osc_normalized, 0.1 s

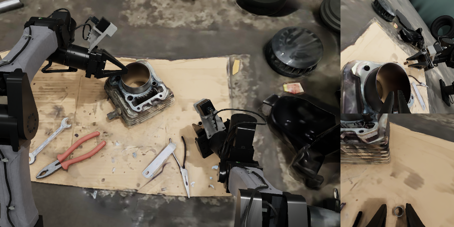R 413 -58 40, 56 61 -56, 75 -66 2, 29. L 468 173 125, 18 -93 -33, -64 -36 68, 7. Camera 66 -79 868, 39 12 -91, 29 -96 0

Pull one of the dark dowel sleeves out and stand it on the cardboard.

[-0.001, 0.001, 0.002, 0.004, 0.001, 0.000, 0.35, 0.000, 0.000, 0.000, 0.000, 0.000, 0.000, 0.80]
